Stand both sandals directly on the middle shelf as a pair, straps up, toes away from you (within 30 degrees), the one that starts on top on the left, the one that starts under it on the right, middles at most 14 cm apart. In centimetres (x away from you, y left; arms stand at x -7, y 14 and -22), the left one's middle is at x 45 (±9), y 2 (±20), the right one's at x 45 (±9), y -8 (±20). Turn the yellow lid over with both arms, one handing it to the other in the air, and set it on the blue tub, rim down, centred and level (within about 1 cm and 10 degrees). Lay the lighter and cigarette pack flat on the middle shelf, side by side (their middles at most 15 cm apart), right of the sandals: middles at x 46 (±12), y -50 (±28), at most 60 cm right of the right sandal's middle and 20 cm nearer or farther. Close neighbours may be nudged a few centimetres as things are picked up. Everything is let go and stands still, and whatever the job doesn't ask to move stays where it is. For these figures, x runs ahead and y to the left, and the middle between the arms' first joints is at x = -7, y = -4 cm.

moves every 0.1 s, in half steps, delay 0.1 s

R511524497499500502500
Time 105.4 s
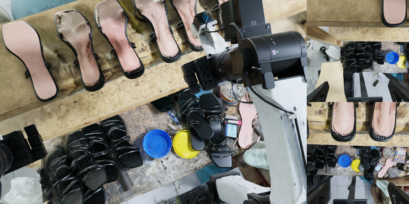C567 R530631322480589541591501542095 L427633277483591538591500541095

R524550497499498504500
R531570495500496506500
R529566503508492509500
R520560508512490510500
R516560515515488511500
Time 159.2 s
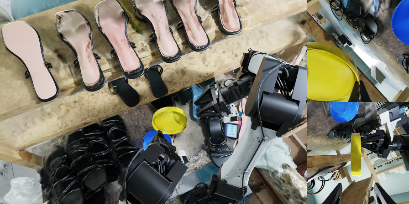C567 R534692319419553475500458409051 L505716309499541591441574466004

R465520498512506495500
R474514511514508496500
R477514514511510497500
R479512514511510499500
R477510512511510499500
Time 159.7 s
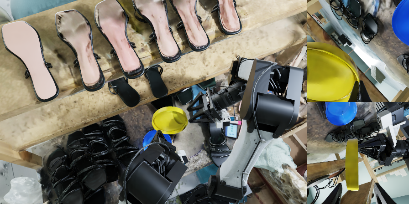C567 R528697316420555475499458409051 L505716309499541591441574466004

R483504514511508499500
R487500515513508500500
R487498515512506502500
R484500510510506501500
R486498510510506503500
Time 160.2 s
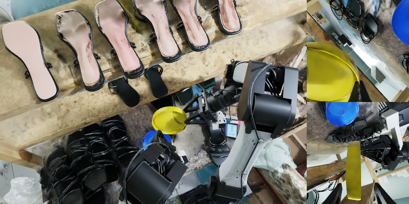C567 R526699316420556477498459409051 L505716309499541591441574466004

R488496511508506502500
R494498513503506503500
R495500509499506504500
R497500510499506504495
R497500510499506504495
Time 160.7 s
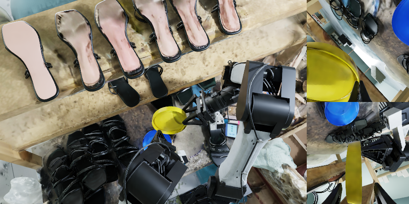C567 R525700316420555477498458409050 L505716309499541591441574466004

R497498510499504502490
R498496508501504503490
R498496508501504503490
R496498505499504502490
R496498505499504504490
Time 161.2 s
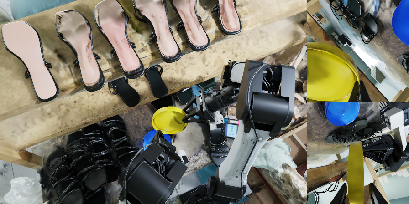C567 R525700317420555477498459409033 L505716309499541591441574466004

R496498505499504504490
R496498505499504502490
R497496503499504502490
R496496499499504504490
R496496499499504504495
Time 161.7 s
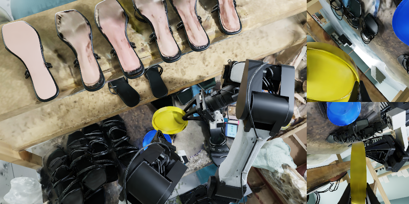C567 R525700317420555477498459409021 L505716309499541591442574466004

R496496499499504504495
R496496499499504504495
R496496499499504504505
R496496499
R496496499
R496496499
R496496499
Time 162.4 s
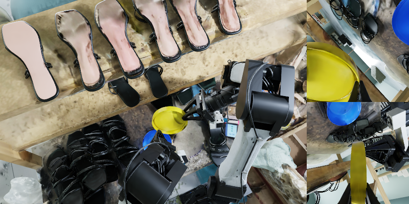C567 R525700317419555478498459409021 L505716309499541591441574466004

R498494499
R498494499
R498494499
R498494499
R498494499
R498494499
R498494499
R498494499 L503498499501500498514
R500494500 L503498499501500498512
R500496500 L502500501501500498508
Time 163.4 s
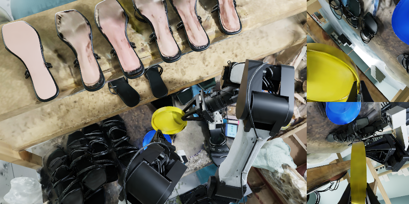C567 R524700317418553478497458409021 L505716309498541591441574466015

R504500501
R504502499
R506504500502496494500
R506504500502496494500 L501498484
R507504498502496494500 L501492471
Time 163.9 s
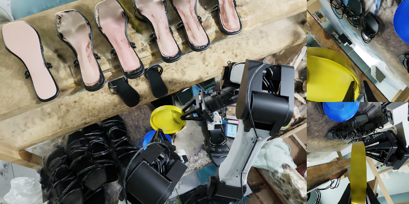C567 R523699317417552479496457410021 L505715309499540592442574467015

R507504498504496495500 L493482450496498499507
R508506500504496493500 L488470438494498498507
R508518502516492495500 L465470449486494491519
R505530504526490498500 L449480463477492487515
R503548503544486501500 L434498475465490483519
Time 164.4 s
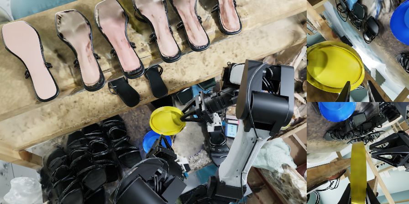C567 R523699315416550478496455411021 L504707301503542591447577466035

R502562507558484503500 L427514478457492483512
R501570511566482504500 L430526470450496480516
R502574515570482503500 L433534458444500477510
R502576520573482502500 L439538446443502476514
R505576518573482502500 L445540435441504473509
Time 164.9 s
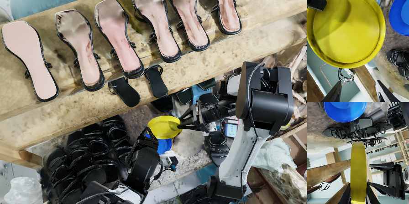C567 R520708311414549485504479402021 L489701303504555583465579449060

R504574520575482502500 L449538421440504471509
R506572523575484502500 L449534413439504468505
R504568520575484500500 L452526404438504464500
R504566520577484501500 L460520400438504462500
R504562522580484500500 L469512396441506461500
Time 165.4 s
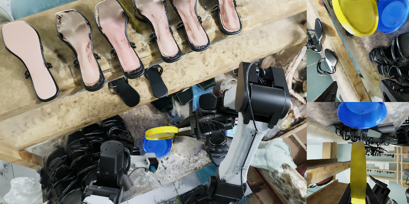C567 R519718308412546495511510401021 L475699294513572568485570430068

R506560523582486500500 L479506393443506459500
R504554522582486498500 L490506396449506461500
R503550524582486498500 L501504402455508463500
R503546524582486498500 L515508423467510471500
R503544524584486499500 L523510444475512480500
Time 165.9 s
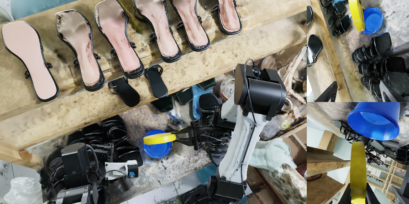C567 R517726305409541504515542410021 L466697283525581553500555416068

R503538524585488497500 L527508460483512486500
R504534522585488497500 L521504473488510490500
R502530520583488496500 L515504479492508491500
R504528522585490497500 L514502483492506493500
R502526521585490495500 L512502483494506494500
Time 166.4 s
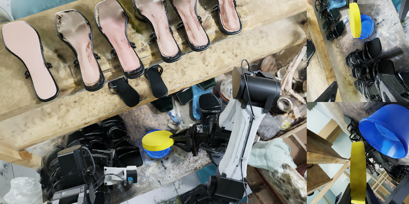C567 R516731304407534513516571431021 L468697280529582549500551414068

R500522519585490495500 L511502485494504494500
R500520519583490494500 L511502485494504494500
R502520521583492494500 L512502483494504494500
R502522520581492494500 L511502485494504494500
R503524518577492495500 L511502485494504494500
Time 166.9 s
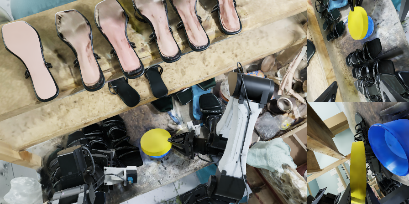C567 R514734302405525520515590459021 L468697280529582549500551414068

R504520520567494494500 L512504483492504493500
R506520523557496492500 L512504483492504493500
R507522525550498493500 L512504483492504493500
R506526523545498491500 L512504483492504493500
R506528523543498490500 L511504485492504493500
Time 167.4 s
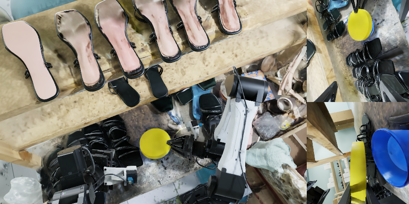C567 R513737301404519522514596477021 L469697280529582548500551414068

R506522521538498491500 L509502486494504494500
R507516523534498492500 L505502491497504497500
R507512523530498491500 L504502493
R507510519526498491500 L504502493
R505510516524500491500 L504502495
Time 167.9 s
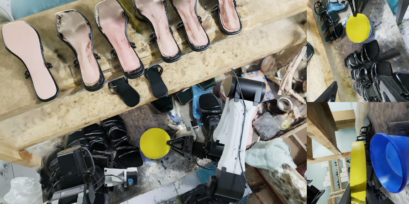C567 R513738302404518523515598484021 L469697279531583547500550413068

R507510517524500491500 L504502495
R507510517523500493500 L504502495
R506510514521500492500 L504502495
R505510516521500492500 L504502495
R505512516521500492500 L504502495
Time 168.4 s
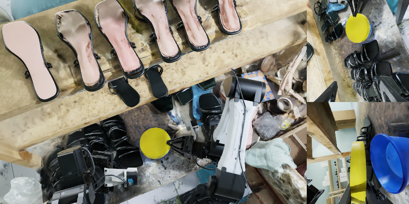C567 R513738302404518523515598485021 L470697278532583547499549413068

R506512514519500491500 L501502496
R506512514519500491500
R506512514519500491500
R506512514519500491500
R506512514519500491500
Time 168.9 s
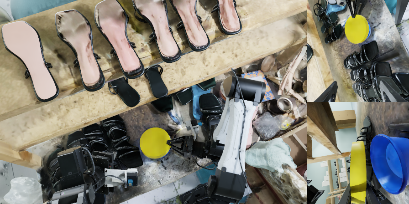C567 R513738302404518523515598486022 L470697278532583546499549413068

R506512514519500491500
R506512514519500491500
R506512514519500491500
R506510514517500493500
R505510512515500492500
R503506509510500495500
R503506505508500494500
R503506505506500495500
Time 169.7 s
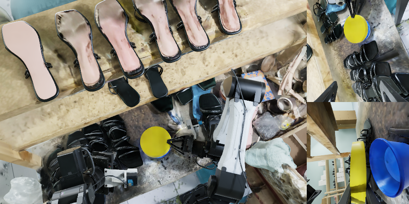C567 R514739304405518524516598491022 L470698278532583546499549413068

R503506505506500495500
R500514506503498497500
R497522510501498496500
R496532511
R495536509499496497500
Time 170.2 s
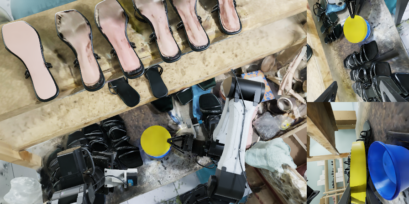C567 R514741305405518524516598492022 L470698278532583546499549413068

R495534509501496496500
R496528507504496495500
R496520499
R497518497
R499512496
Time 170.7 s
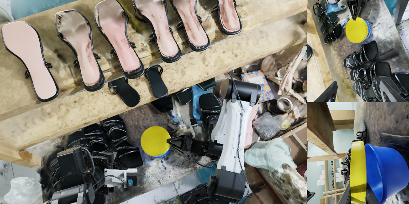C567 R514745306404518524516598492022 L470698278532583546499549413068

R500508492501500496500
R503506490499502496500
R505504489499504496500
R507504490
R507504490499506496500
